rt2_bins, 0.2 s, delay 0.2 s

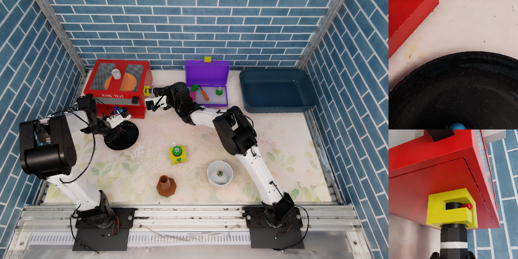R 530 154 88, 63 74 -23, 36 -2 93, 20. L 356 302 19, 32 -43 -85, -81 -59 0, 15. Camera -118 -8 833, 51 -1 -86, -1 -100 1

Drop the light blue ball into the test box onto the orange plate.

0 129 128 131 128 102 128 255 124 133 148 128 127 128 229
